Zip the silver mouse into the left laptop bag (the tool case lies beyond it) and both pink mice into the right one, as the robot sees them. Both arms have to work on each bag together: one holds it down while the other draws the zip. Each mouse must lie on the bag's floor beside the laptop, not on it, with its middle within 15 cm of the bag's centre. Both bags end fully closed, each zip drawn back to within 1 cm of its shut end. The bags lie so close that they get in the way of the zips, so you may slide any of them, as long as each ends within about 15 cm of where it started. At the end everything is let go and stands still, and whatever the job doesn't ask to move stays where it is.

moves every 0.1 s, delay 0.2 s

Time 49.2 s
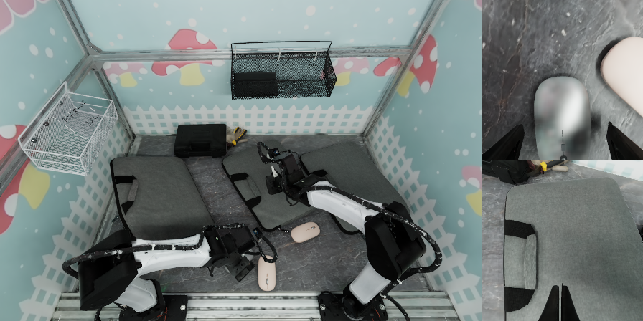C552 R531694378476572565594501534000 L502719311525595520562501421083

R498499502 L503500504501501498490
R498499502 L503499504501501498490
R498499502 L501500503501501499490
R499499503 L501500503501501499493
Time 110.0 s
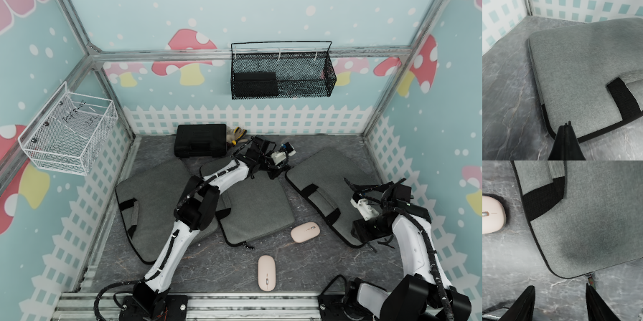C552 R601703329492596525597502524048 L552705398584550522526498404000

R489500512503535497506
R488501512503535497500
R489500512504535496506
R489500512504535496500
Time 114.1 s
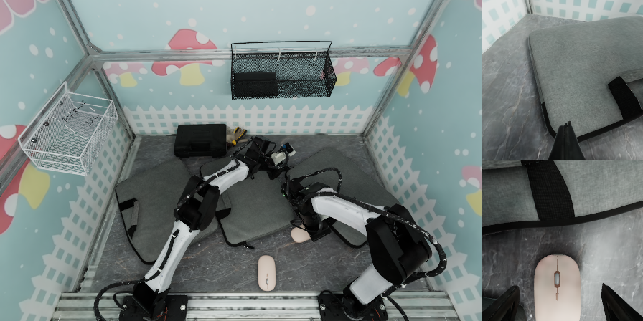C552 R568716339532594512538499407078 L552706398583551522527498404000

R499520500500500501495
R499512500501500501495
R499506500501500501490
R500505499500500501490
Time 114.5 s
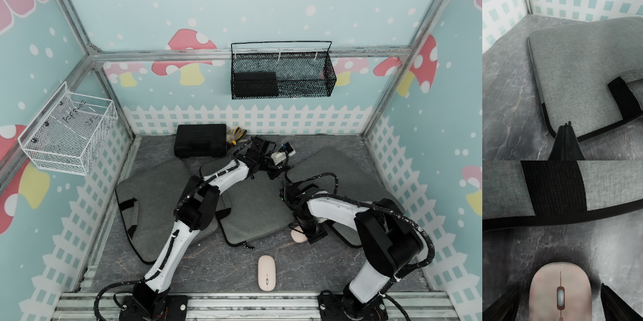C552 R567723339532594512538499407077 L552705398583551522527498404000

R500505498500500501492
R500505497
R500505497
R500503498
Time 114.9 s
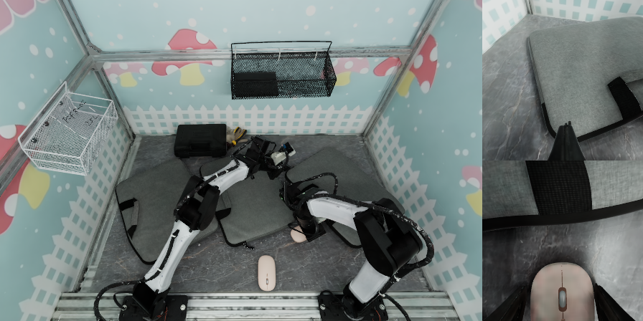C552 R567723340531594513538500407064 L552705398583551522527498404000

R500502498
R500502498499500501495
R500502498499500501495
R500502498499500500490
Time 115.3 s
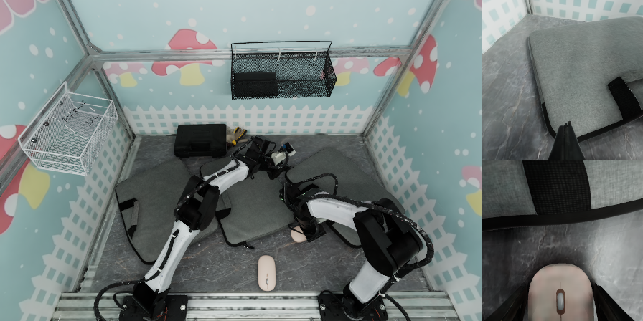C552 R567724340532594513538500407063 L552705398583551522527498404000

R500502497499500500490
R500502497499500500490
R500502497499500500495
R500502497499500500495
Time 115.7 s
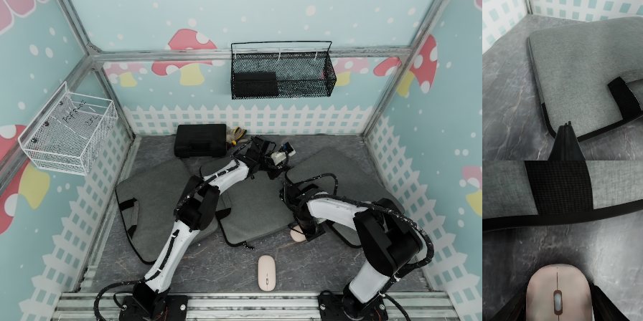C552 R567724340531594514538501407058 L552705398583551522527498404000

R500500497499500501495
R500498497500500501505
R500477497
R500457497499500500500
R499458498
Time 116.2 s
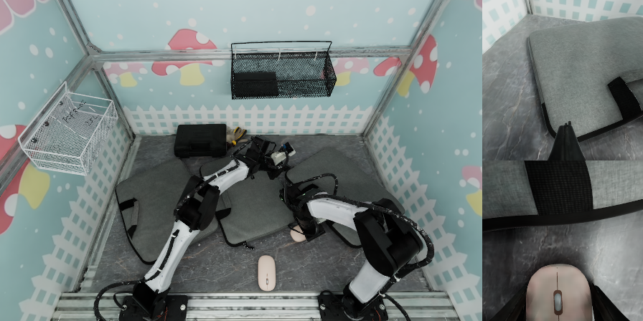C552 R567724340531594514538501407058 L552705398583551522527498404000

R498467502
R501484497
R502491495
R500492498
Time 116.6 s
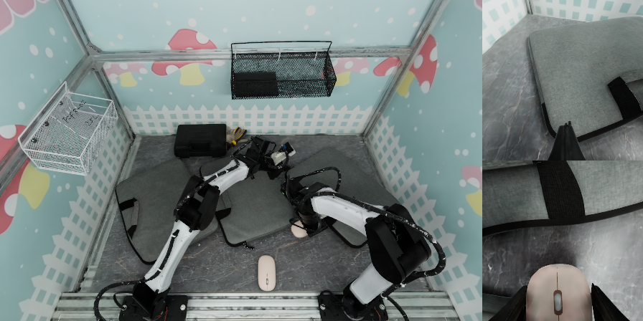C552 R567715341531594515538502407058 L552705398583551522527498404000

R499492500
R498492502
R497493503
R498495502
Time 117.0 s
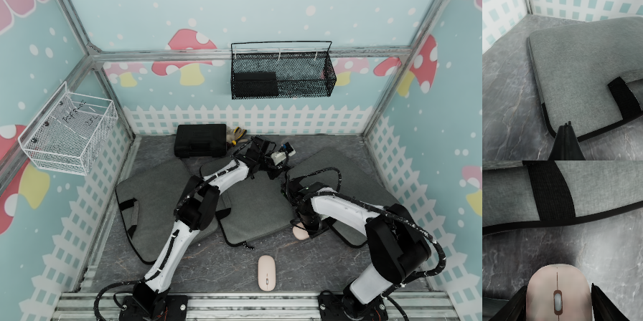C552 R568715339532594512538499407058 L552705398583551522527498404000

R498497501
hold
hold
hold
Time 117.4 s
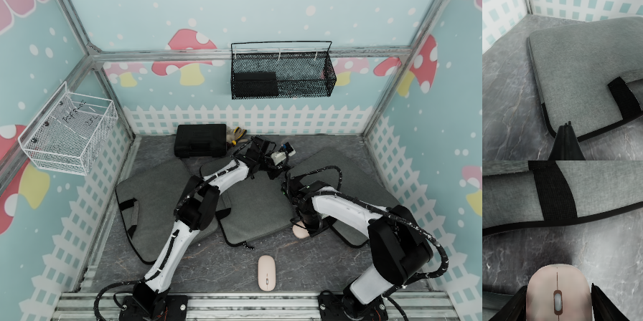C552 R567713339532594513538500407058 L552705398583551522527498404000

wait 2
R495501493500491500500
R489500486500483500500
R486501478499476500500
R487503475499474499500
R488505476499474499500
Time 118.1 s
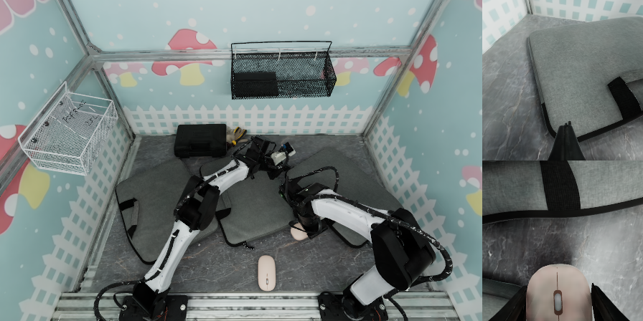C552 R564712337529594516546501411058 L552705398583551522527498404000

R488506477499474499500
R488509482500477500500
R488513486501480500500
R492520491501487500500
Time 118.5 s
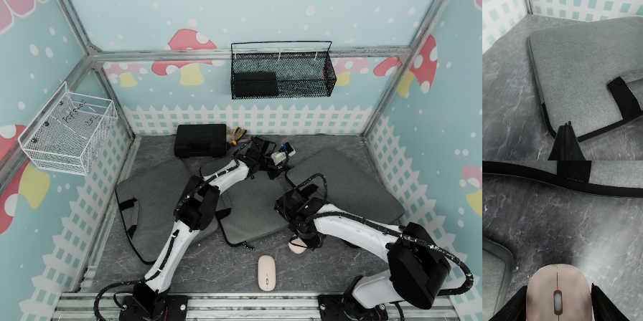C552 R559712329524594523567501426058 L552705398583551522527498404000

R495523495500492500500
R498522498500496500500
R499520500
R500520499
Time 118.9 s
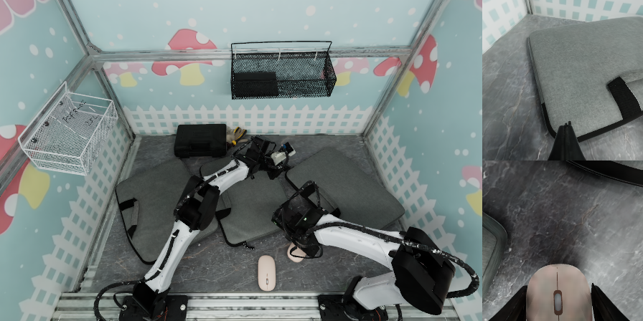C552 R557715325520594526576502435058 L552705398583551522527498404000

R502519498
R502518498499498498500
R503517498499498498500
R503517497498498498500
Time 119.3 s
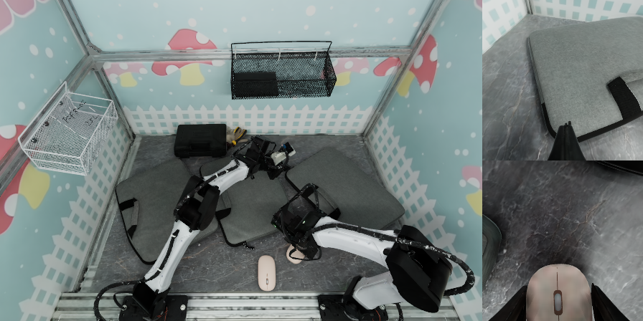C552 R556719325519594527576503435058 L552705398583551522527498404000

R504514497
R503511498499498498514
R503509498499499498507
R504509498
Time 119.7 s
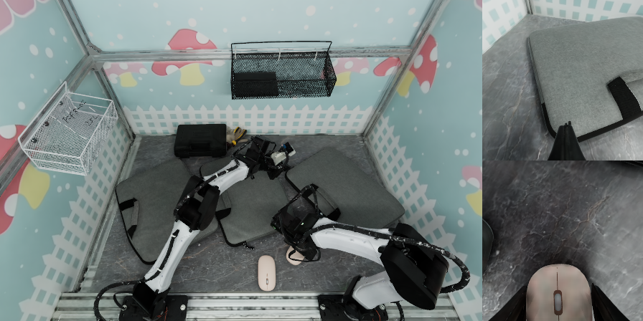C552 R556721325520594527577502436059 L552705398583551522527498404000

R504509497499499498500
R504509498
R504507498
R502504499
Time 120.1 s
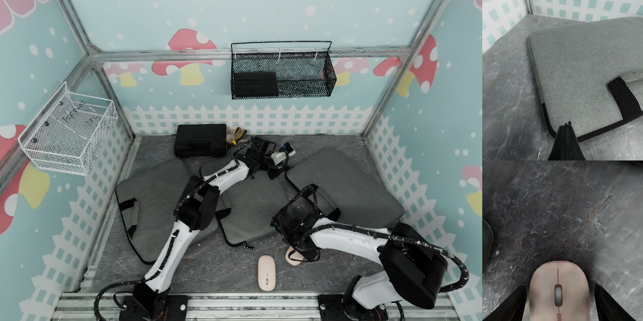C552 R556722325520594527577502436065 L552705398583551522527498404000

R501502500500499499509
R501501500500499499509
R501501500500499499505
hold
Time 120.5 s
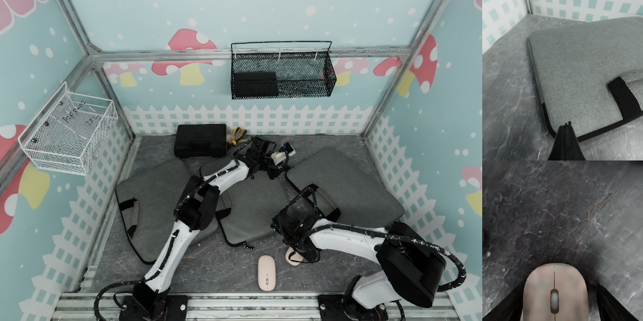C552 R557724324520594526577501436070 L552705398583551522527498404000

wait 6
R502492499501500502500
R503485498503500503500
R502471499503498503500
R501459500502496503500
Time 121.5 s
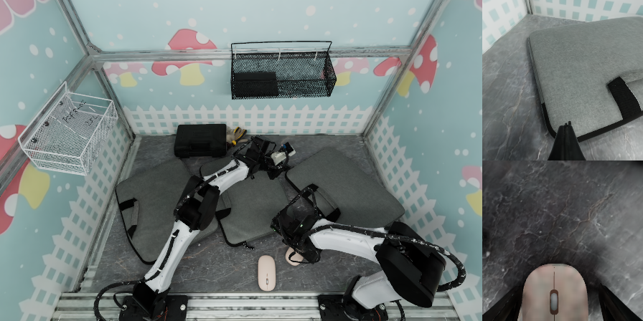C552 R557723324520594527578501437073 L552705398583551522527498404000

R503455501500487501500
R505453503499480500500
R516464501497475499496
R525475499496473498500
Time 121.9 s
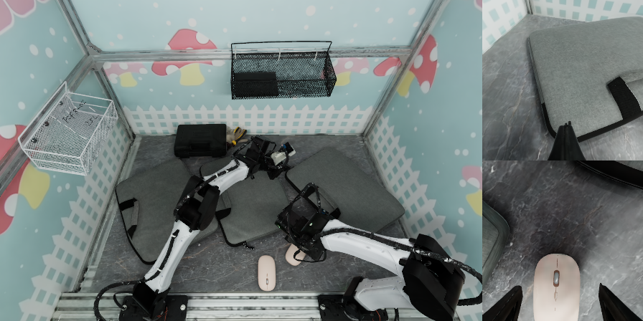C552 R557715324516594530581505441073 L552705398583551522527498404000

R533485498495471499492
R537492496495468499494
R538496496495466499492
R534496497495464500495
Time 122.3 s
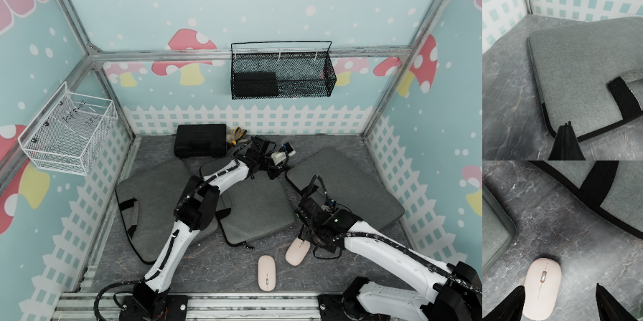C552 R567705326510594533593504462066 L552705398583551522527498404000

R532496499496463500493
R530496500497463501495
R530495500498462502492
R529494502499461503494
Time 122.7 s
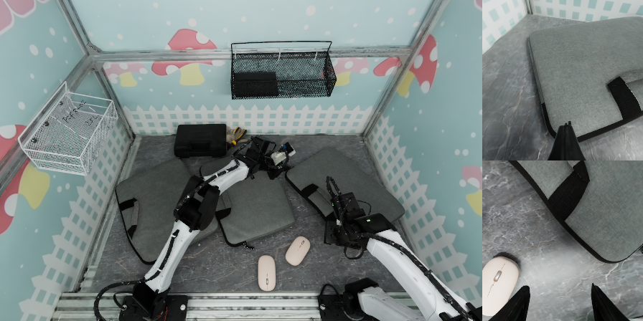C552 R581705325506595530598499482058 L552705398583551522527498404000

R528492504500459503492
R527488508502458503495
R525486511504459503493
R523485511506463503495
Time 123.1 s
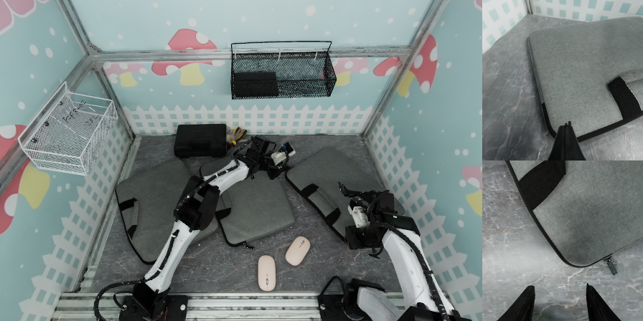C552 R598706323499597523599499511047 L552705398583551522527498404000

R518486511507468503500
R508486510508477503500
R505487510507482503495
R505487509507487504495
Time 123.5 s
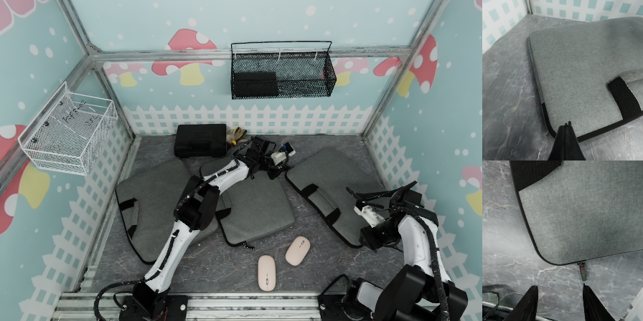C552 R608705324492598518592500540041 L552705398583551522527498404000

R508488510506490504500
R508488509506492504500
R505488509505493503500
R505488509505494503500
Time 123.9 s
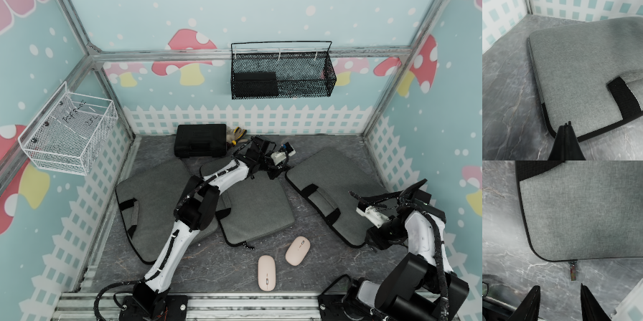C552 R611705324489598517586501551037 L552705398583551522527498404000

R505488509505495503500
R506489508505496504500
R503489507506497504500
R500489507506498504500
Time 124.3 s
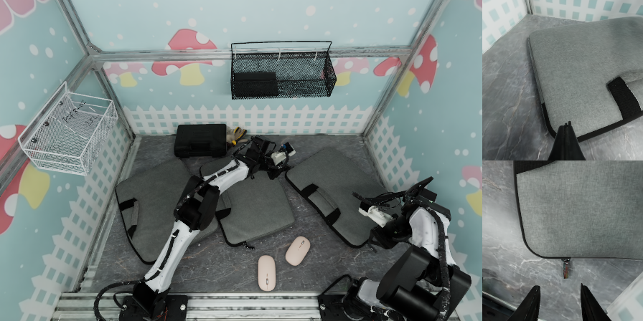C552 R614705325488598516583501556037 L552705398583551522527498404000

R497489507506499504500
R497489508506500504500
R497489508506500504500
R497489508505501503500
